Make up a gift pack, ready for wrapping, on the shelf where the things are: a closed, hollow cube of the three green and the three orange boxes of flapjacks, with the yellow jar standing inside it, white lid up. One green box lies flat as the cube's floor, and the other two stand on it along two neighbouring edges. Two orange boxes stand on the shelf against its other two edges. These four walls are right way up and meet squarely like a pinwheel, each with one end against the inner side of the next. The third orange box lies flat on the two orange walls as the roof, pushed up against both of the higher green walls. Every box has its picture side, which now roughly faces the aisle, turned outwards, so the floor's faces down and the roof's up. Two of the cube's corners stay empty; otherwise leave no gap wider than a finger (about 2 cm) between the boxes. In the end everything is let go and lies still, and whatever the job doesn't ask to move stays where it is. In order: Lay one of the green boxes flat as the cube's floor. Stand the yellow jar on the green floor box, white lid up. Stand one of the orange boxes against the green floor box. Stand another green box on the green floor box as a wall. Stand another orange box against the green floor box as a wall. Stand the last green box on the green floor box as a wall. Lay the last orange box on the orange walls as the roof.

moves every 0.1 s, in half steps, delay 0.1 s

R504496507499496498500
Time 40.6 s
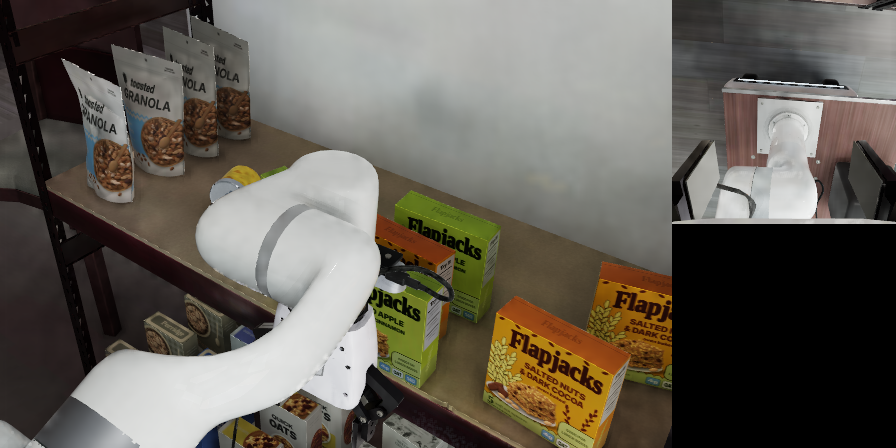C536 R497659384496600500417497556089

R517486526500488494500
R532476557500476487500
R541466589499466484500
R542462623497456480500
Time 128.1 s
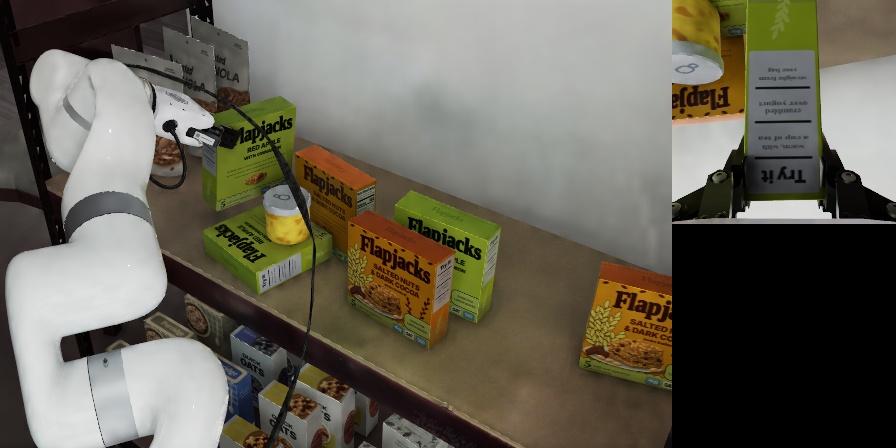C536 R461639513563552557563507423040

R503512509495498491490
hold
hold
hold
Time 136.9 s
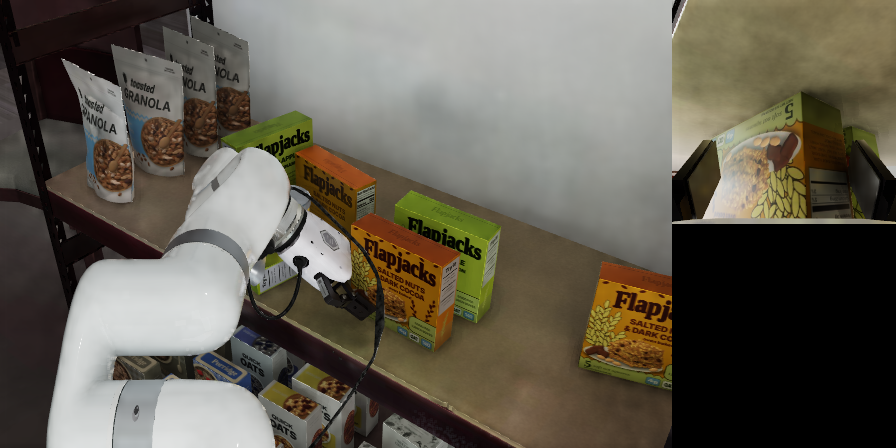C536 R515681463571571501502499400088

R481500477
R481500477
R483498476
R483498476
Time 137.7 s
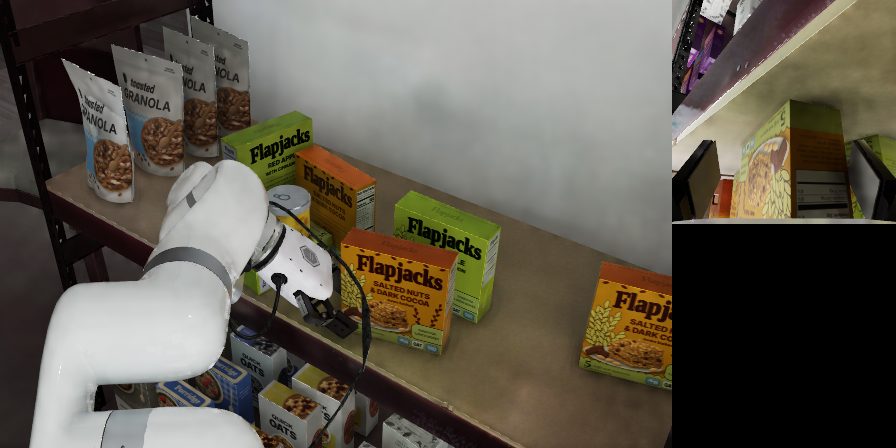C536 R508681453571571501502499400088

R489498474
R491498474
R490500472
R492500471
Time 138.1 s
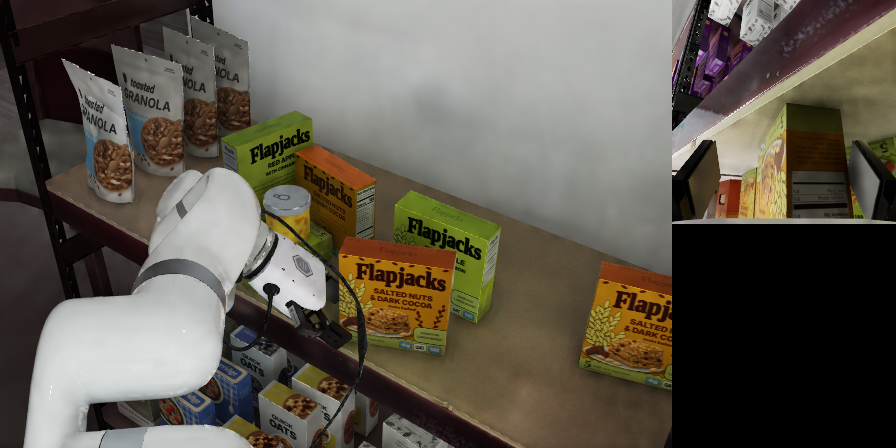C536 R506681448571571501502499400088

R494498470
R495494472
R495486480
R496478489
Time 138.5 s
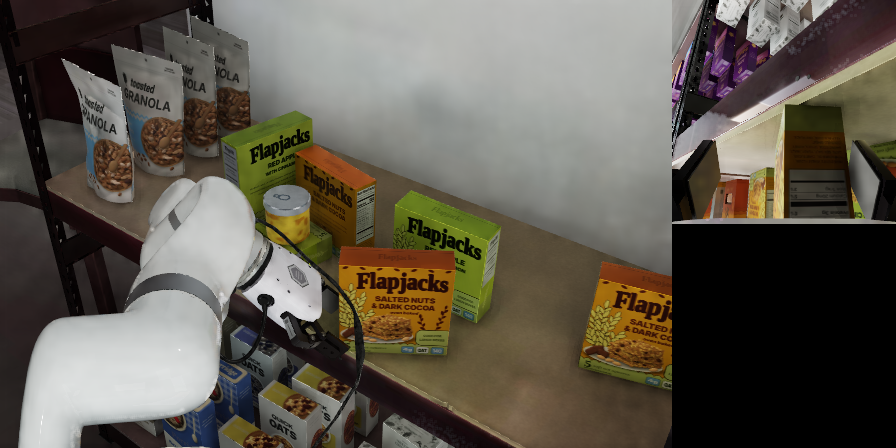C536 R505680443571571501502499400088

R497472499
R498470507
R499472509
R499474509
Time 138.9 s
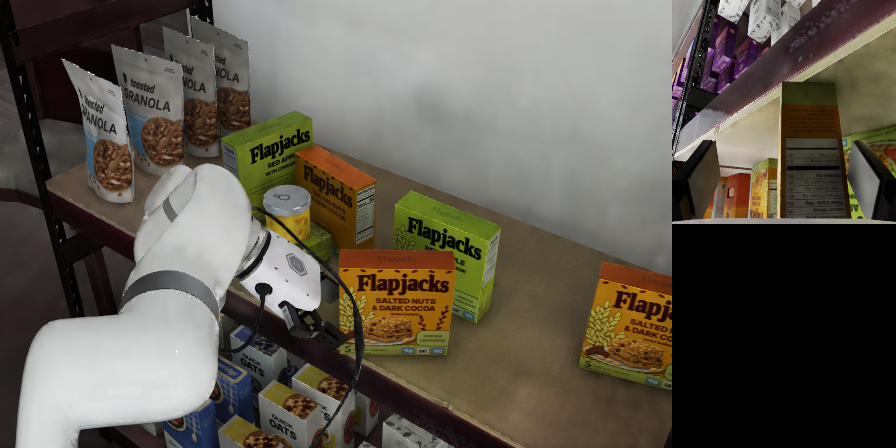C536 R505674443571571501502499400088

R498474507
R498474507
R499474509
R499474509
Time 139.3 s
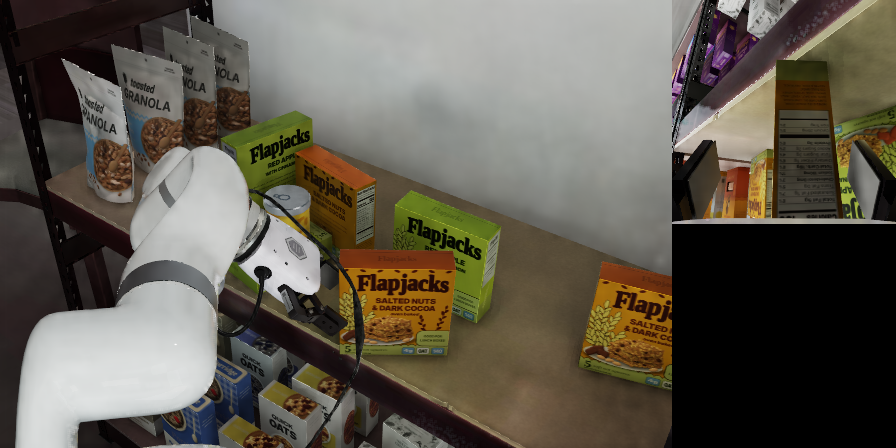C536 R505669444571571501502500400088

R499474509
R499474509
R499474509
R498474507
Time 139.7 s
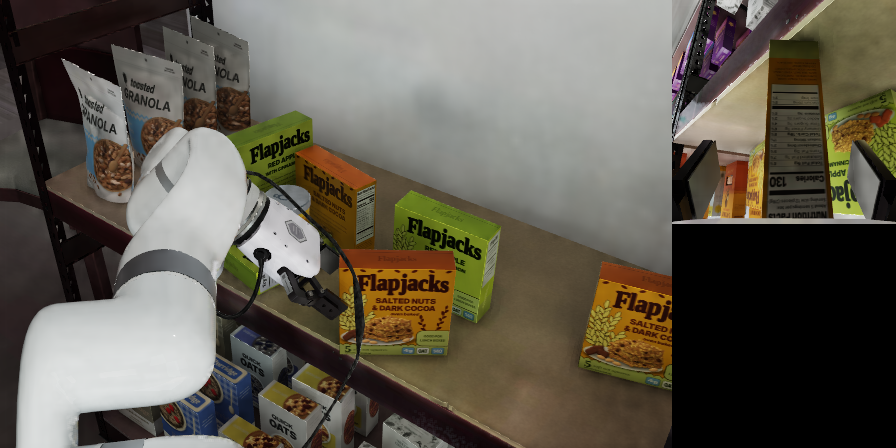C536 R505663446571571501502499400088

R498472507
R499472509
R500484506
R499498503
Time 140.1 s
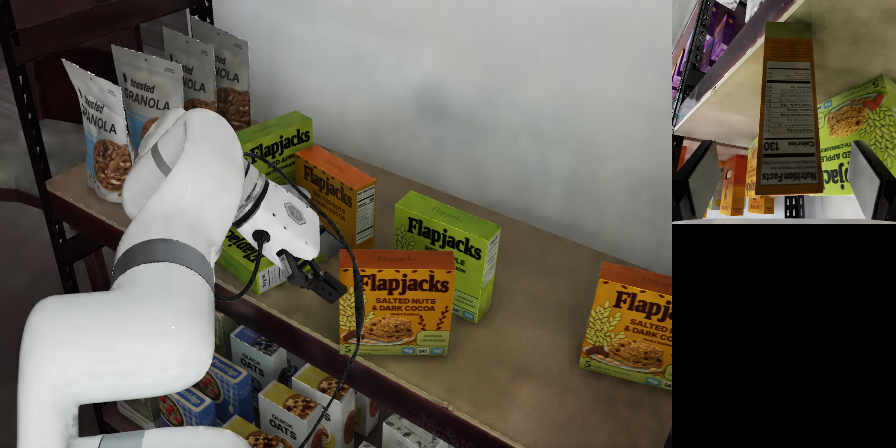C536 R505658447571571501502500400088

hold
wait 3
R511500501
R521500499500502500500
R525500498
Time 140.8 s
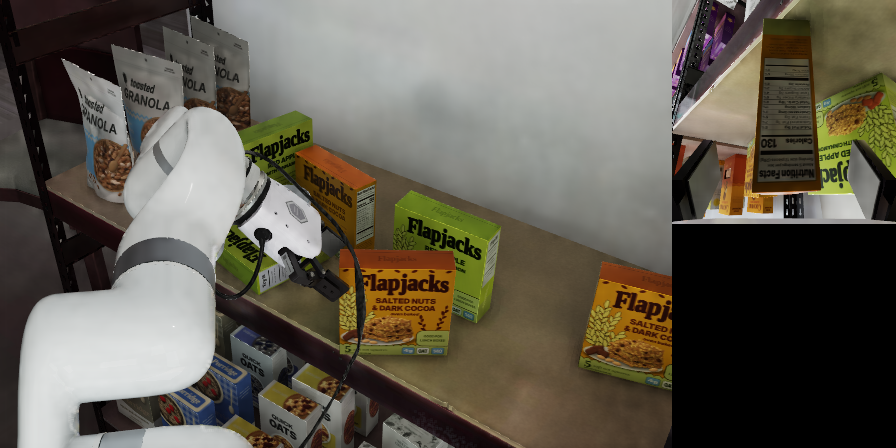C536 R506658447571571501502500400088

R523500500500504500500
R525498500
R523498500500504500500
R515500499
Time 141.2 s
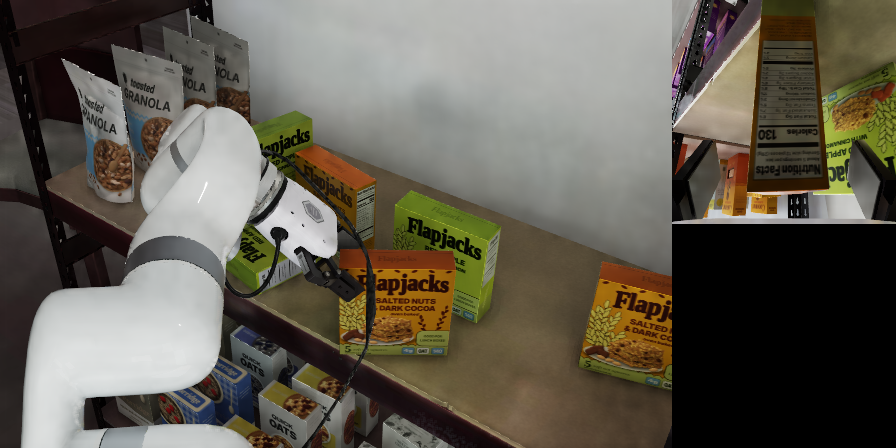C536 R511658447571571499499500400088

R513500500
R517498500
R516500499
R515500499500502500500
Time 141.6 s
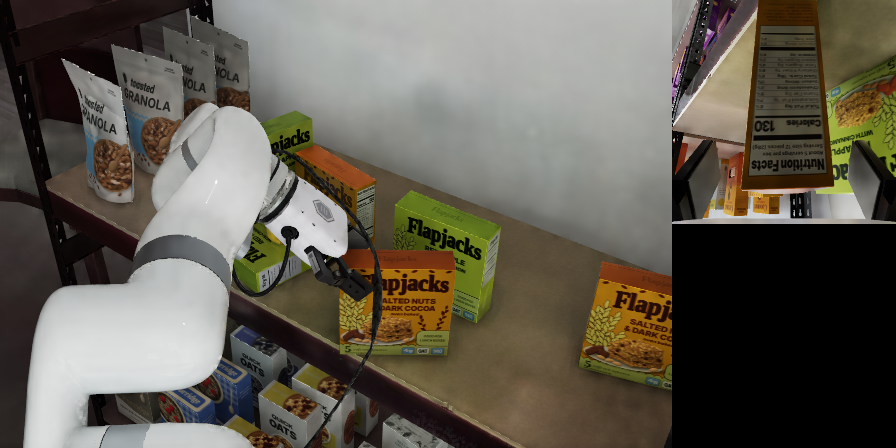C536 R514658447571571499499499400088

R513498500
R511498501500502500500
R508500499
R508500499
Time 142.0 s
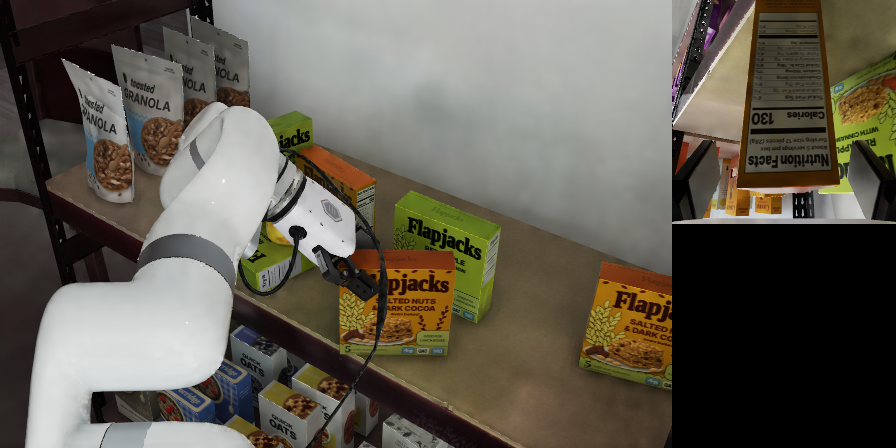C536 R516658446571571498497499400088

R506500500500502500460
R503500501500502500460
R501500502500500500460
R500498500500500500460
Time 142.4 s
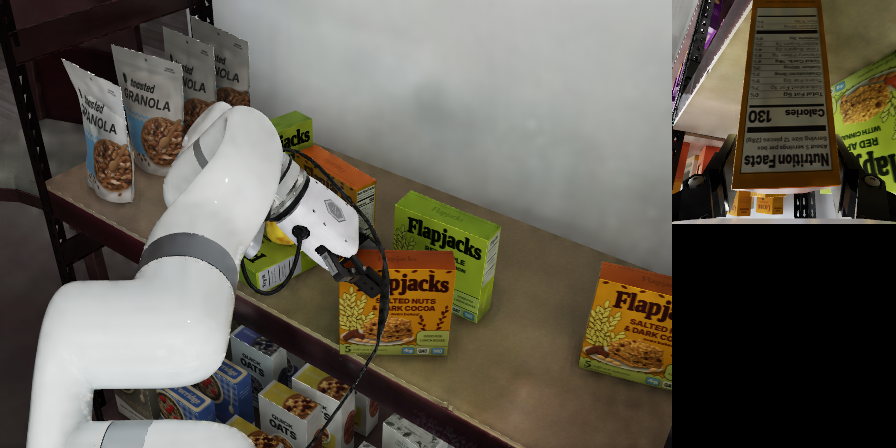C536 R517658446571571497497499400048

R502498499500500500460
R502500499502500499460
R500500500502500499460
R499500498500500500460
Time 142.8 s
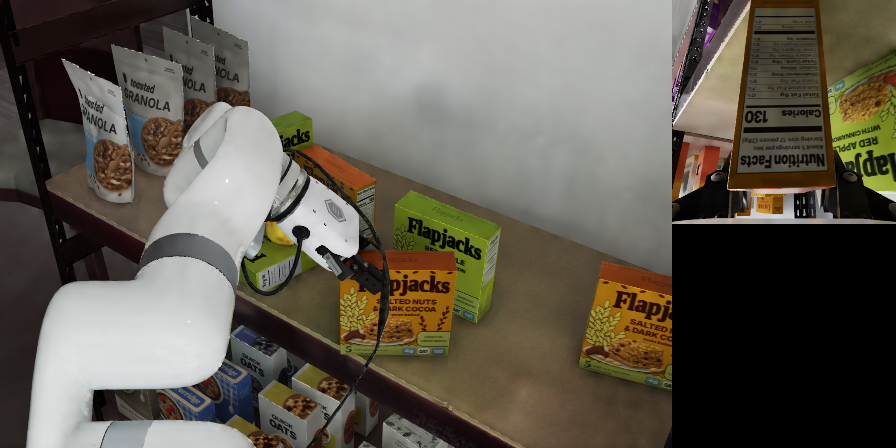C536 R517658446571571498497500400040

R500500500500500500460
R500490500
R500480500
R499474503
R499474503
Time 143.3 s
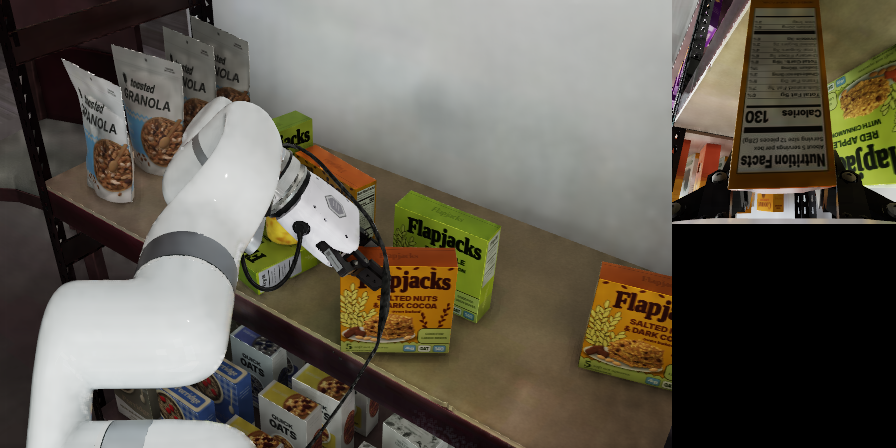C536 R517655446571571497497499400040

R501484502
R501494502
hold
hold
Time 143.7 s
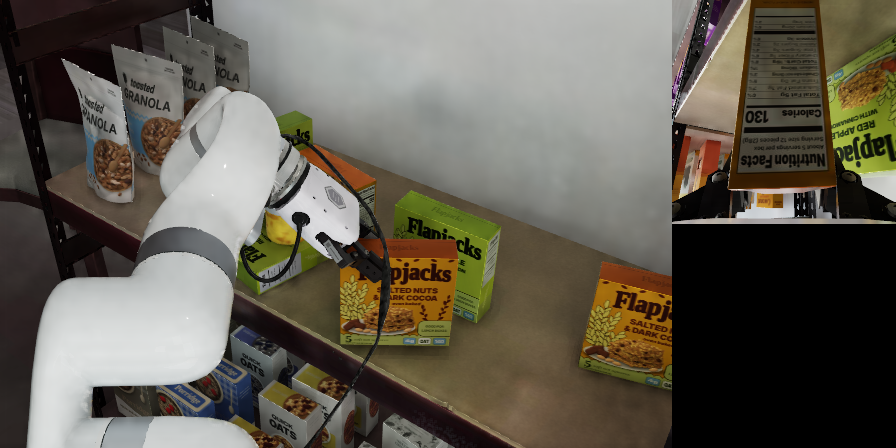C536 R517653446571571497497500400040

R491496503499486503490
R479494507498470505490
R476490504502468506490
R477490501501470504490
R477490500501470502490
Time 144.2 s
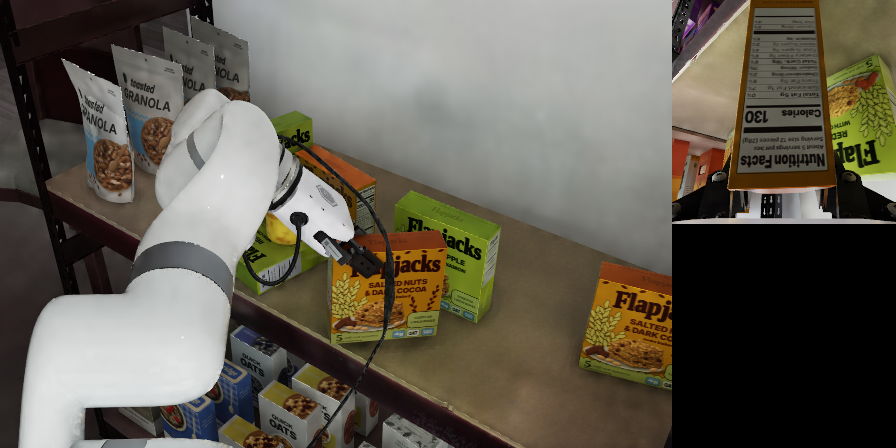C536 R513652449567573512520498402040

R475490502503470501490
R477490500503472501490
R476490498503474501490
R476490498502474499490
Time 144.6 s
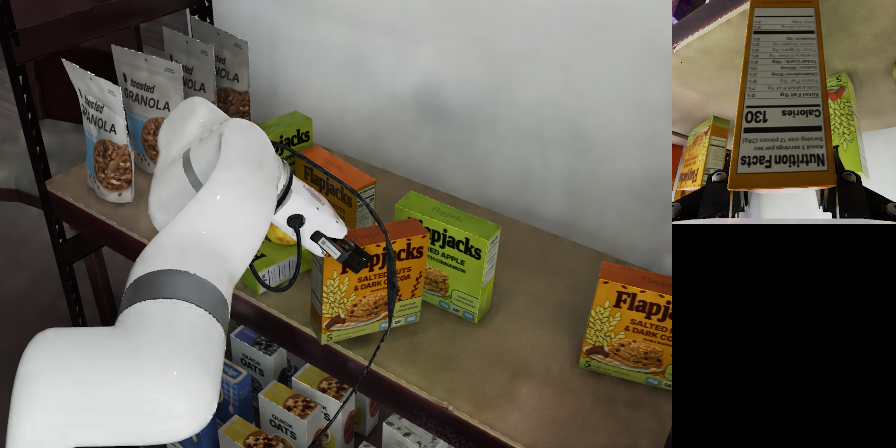C536 R508651450563574525538499408040

R476490498502474499490
R476490498504476499490
R476488498505476496490
R475488496503478497490
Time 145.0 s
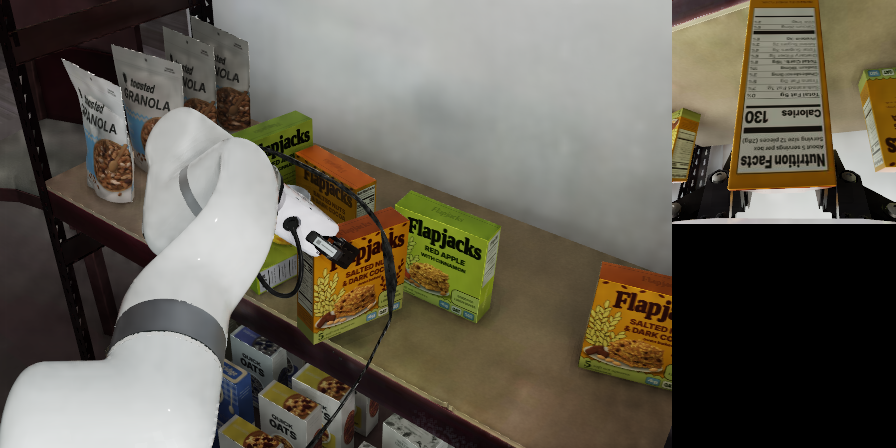C536 R503650450558572538556499417040

R477490493504480499490
R481496507504488499490
R488500515
R488506525
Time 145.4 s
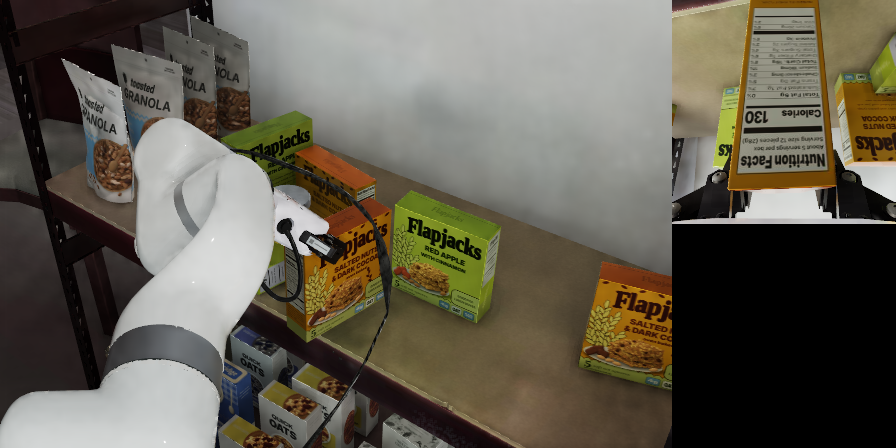C536 R499648451554571546565500424040

R488506527
R488506527
R488506527
R488506527
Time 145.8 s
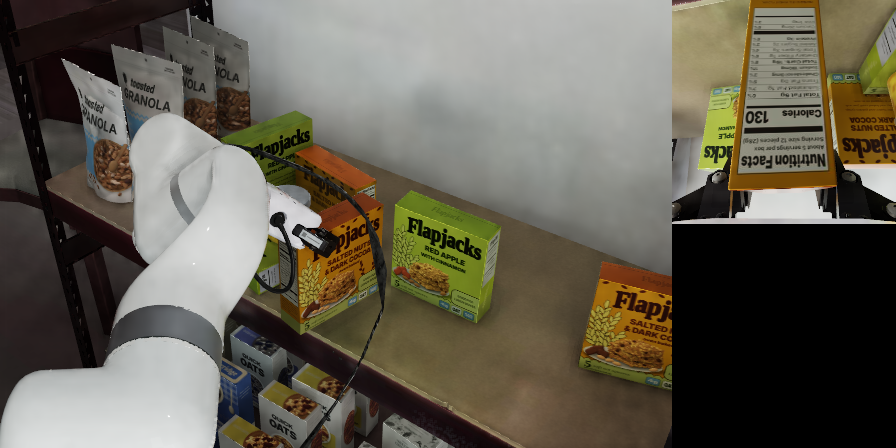C536 R496649456554571546565500424040

R488506527
R488506527
R486506528
R486506528
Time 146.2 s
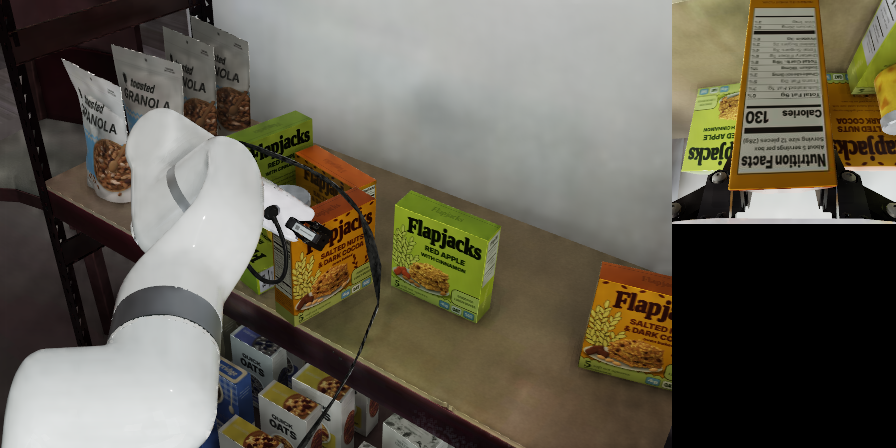C536 R494650461554571546565500424040

R488506527
R488508527
R488506527
R488506527
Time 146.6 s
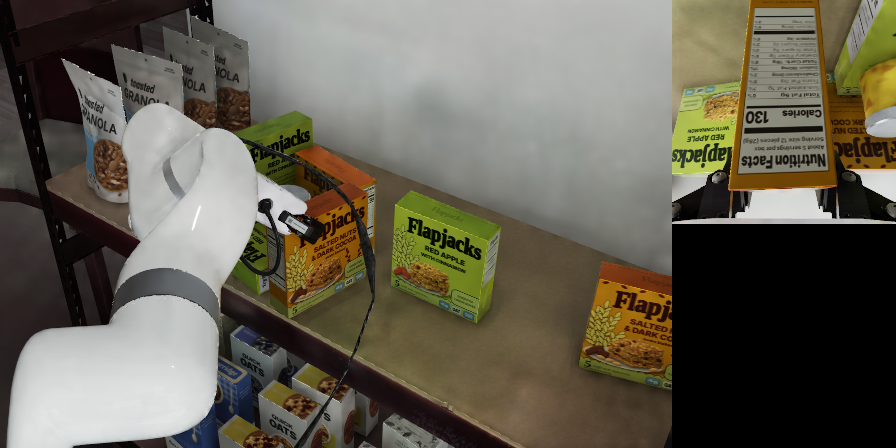C536 R492652467554571546565500424040

R488506527
R488506527
R488506527
R488506527
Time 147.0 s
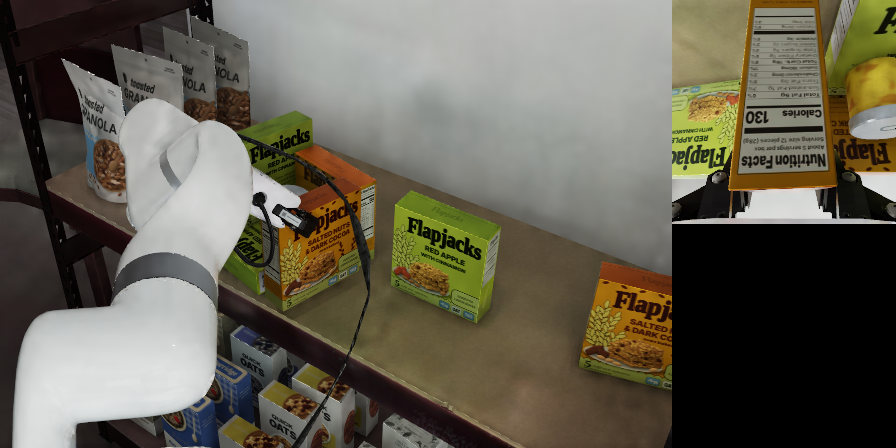C536 R489653472554571546565500424040

R488508527
R490510527
R491514524
R496518518
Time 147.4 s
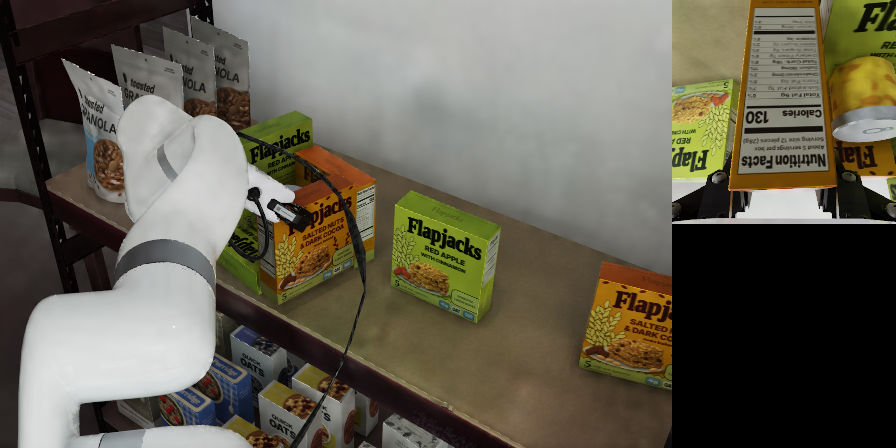C536 R487654477554571546565500424040

R498518511
R499516504
R501512502
R502506499501500497525
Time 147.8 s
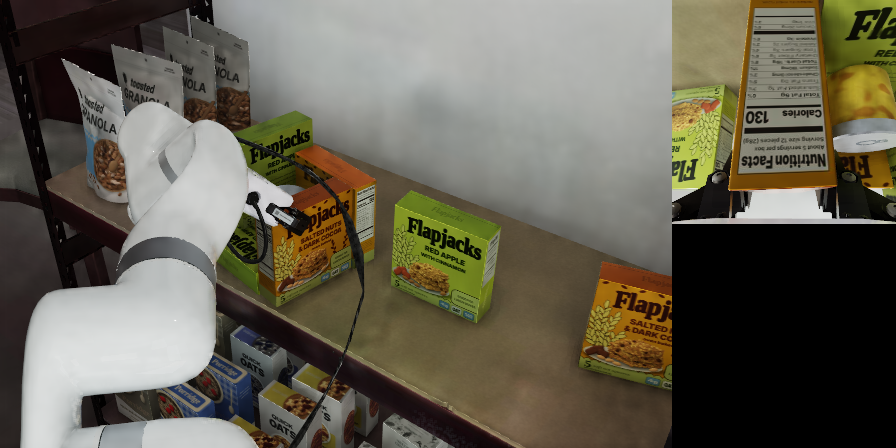C536 R487658479554571546565500424040

R500502500501500497525
R498500501500500500522
R500500500500500500507
hold
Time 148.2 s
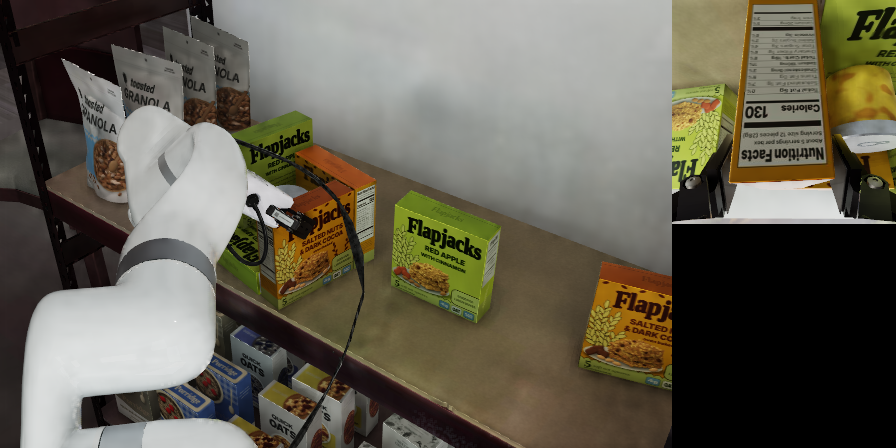C536 R487657479555570546565500424063

hold
hold
hold
R494492496
R488486489
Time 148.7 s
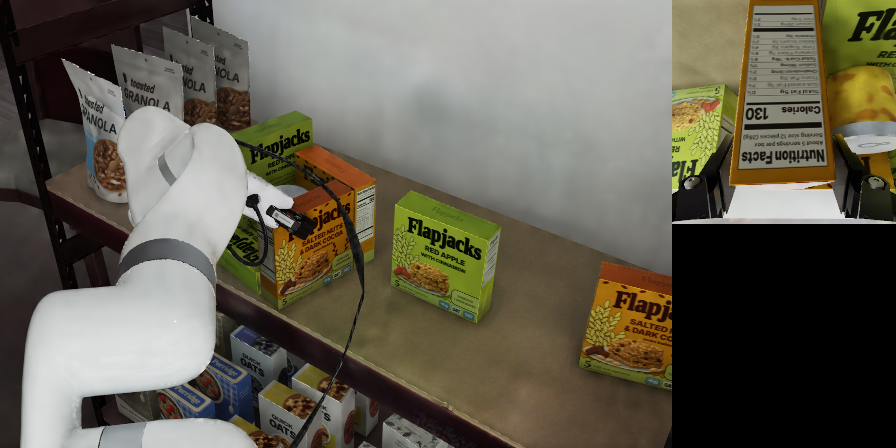C536 R487658479555570546565499424063

R485480488
R485478488
R485478488
R485478488
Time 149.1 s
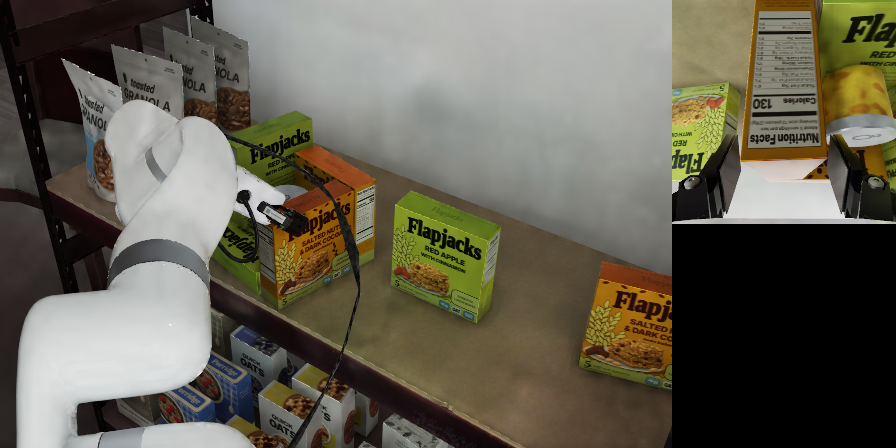C536 R484654476555570546565499424063

R485480488
R484480491
R486480490501500502525
R485480488501500502525
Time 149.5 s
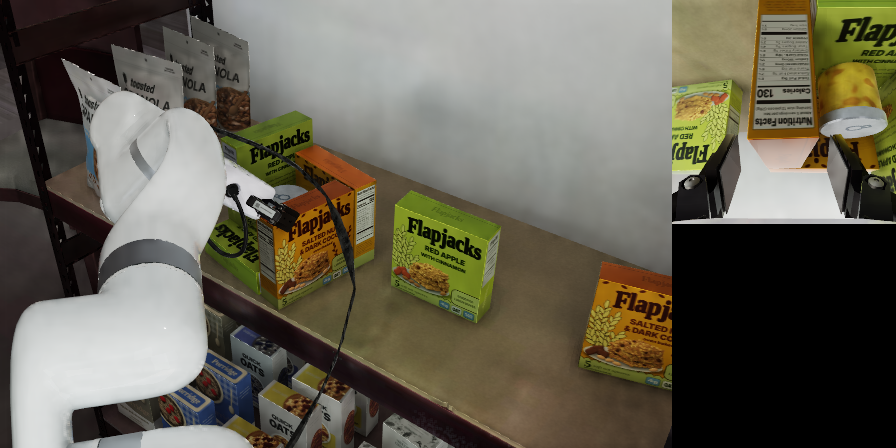C536 R481650474555570546565500424069

R489478487500500500518
R492476488500500500506
R501476489
R507478489
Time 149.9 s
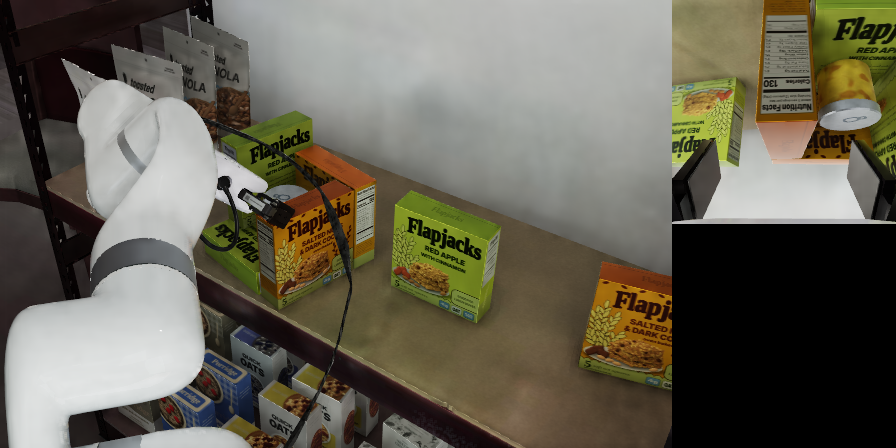C536 R480646471554570546565499424087

R513480489501502504500
R516482490500504506500
R521482493498506513500
R520484497497508522500
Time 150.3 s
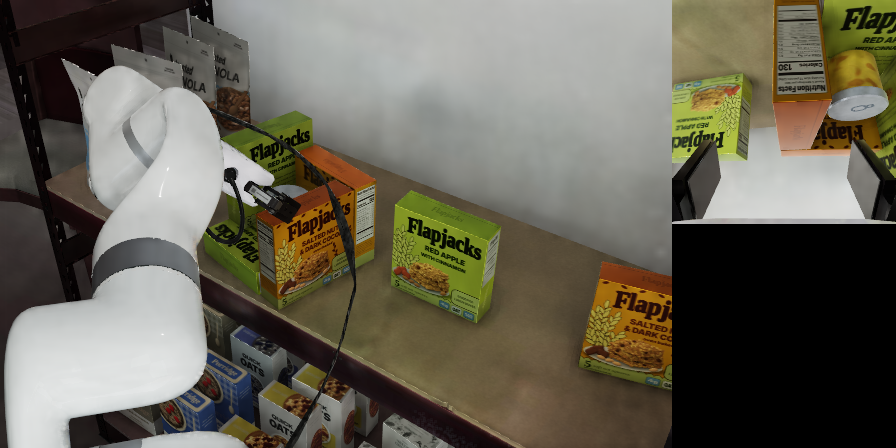C536 R482643469552573544563502423087

R521484499496508525500
R519482500496508527500
R516478503499506528500
R514476504500504525500
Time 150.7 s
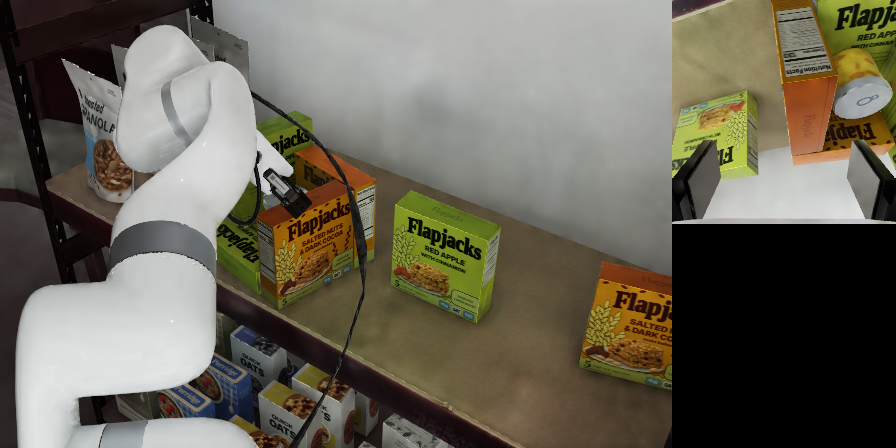C536 R485639468539583540558511419087

R510486503500502513500
R505496502
hold
hold
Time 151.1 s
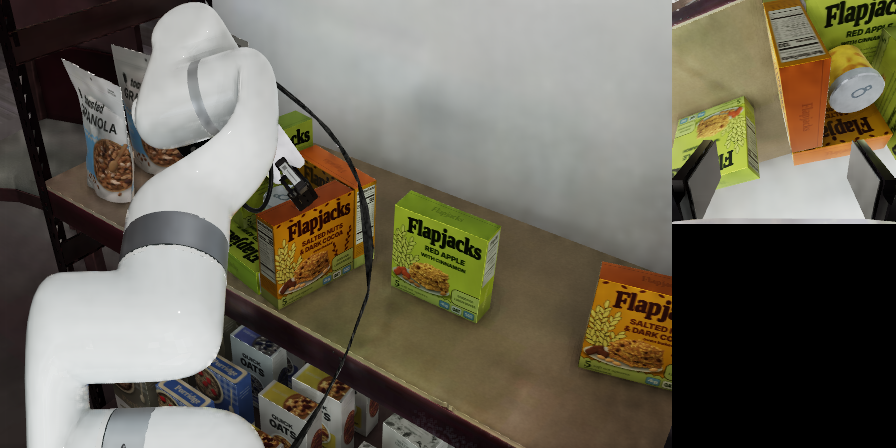C536 R487637469533586540556516419087

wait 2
R506504500499504504500
R525512500498512513500
R551522501497522522500
R575530502498530532500
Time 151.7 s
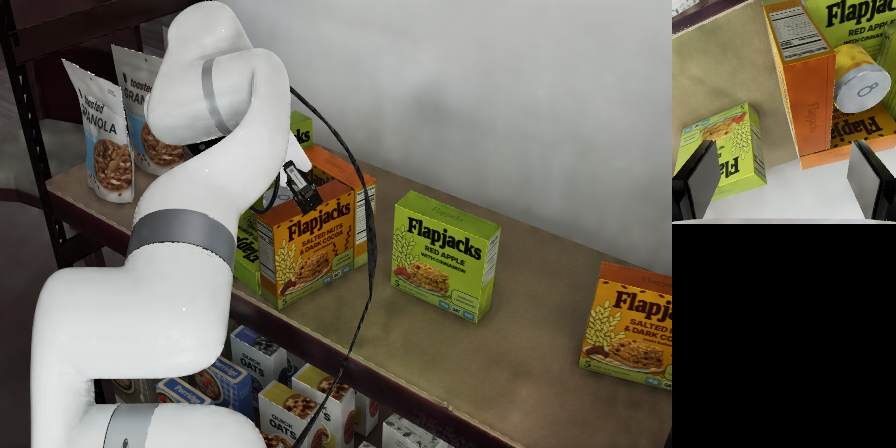C536 R492639468527589536547521414087

R593536500499538540500
R610534494500544544500
R622528492506546549500
R631520487509548550500
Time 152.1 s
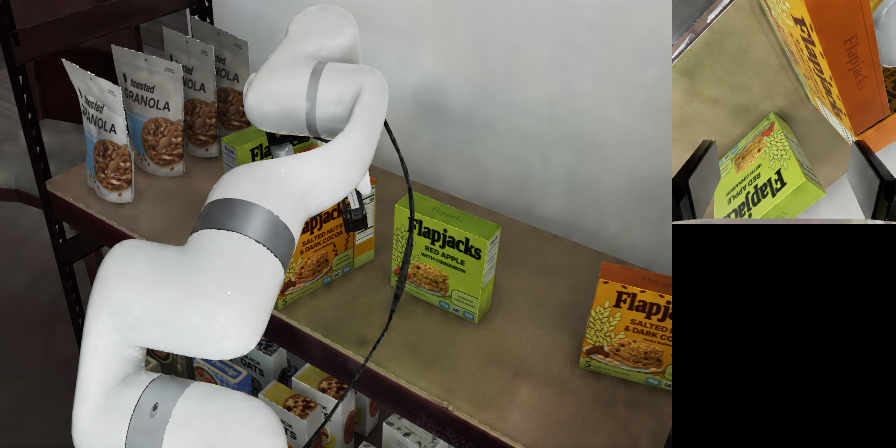C536 R509645467508594533516531406087

R636512478511548549500
R636504472516546547500
R632496465517542543500
R619490459517536537500
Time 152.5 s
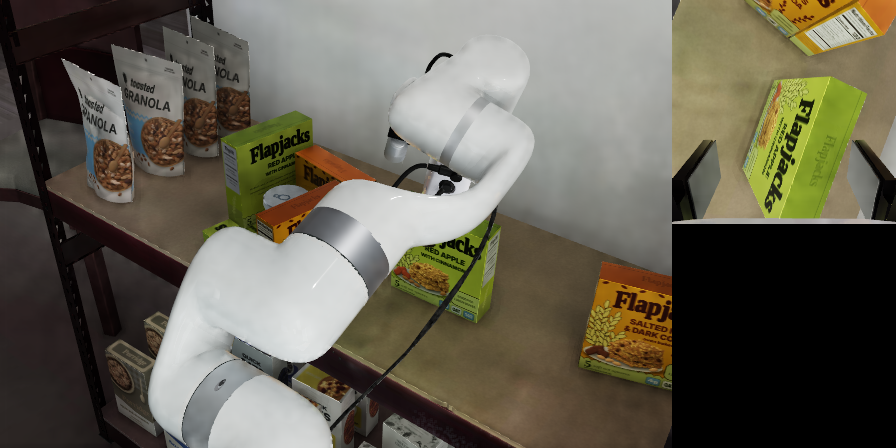C536 R536646462487589544471538412087

R603488462516530528500
R577490467512522521500
R546494480508512512500
R519500493503506503500
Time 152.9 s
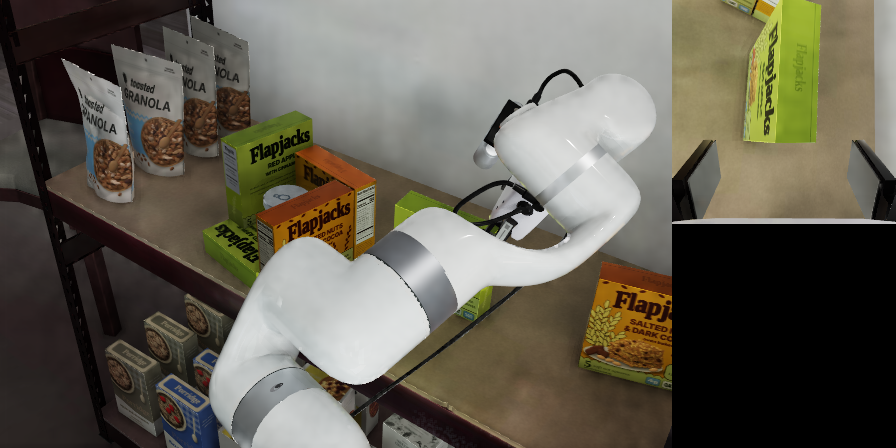C536 R554643455479580556448539424087

hold
hold
hold
hold
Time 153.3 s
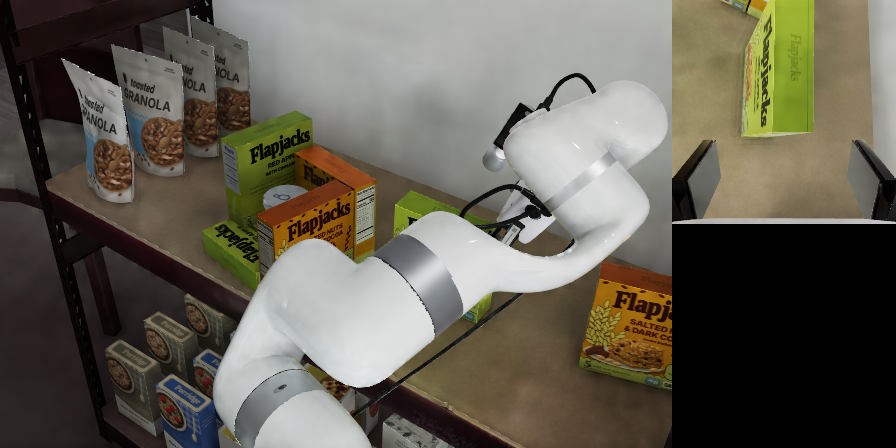C536 R556643455480580557446539426087

hold
R498510507
R496518512
R493524515
R493522515
R493522515
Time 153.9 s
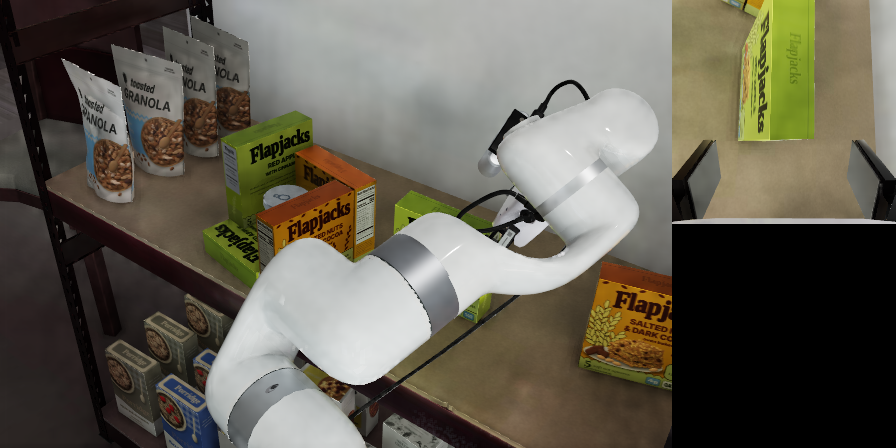C536 R555647458480580557446540426087

R493522515
R493524515
R493524515
R493522515
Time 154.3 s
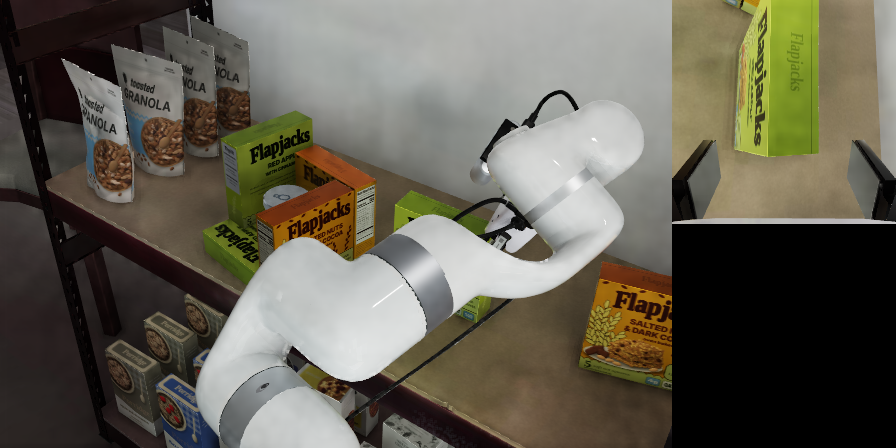C536 R554652461480580557446540426087

R493522515
R494524515
R494524515
R493524515
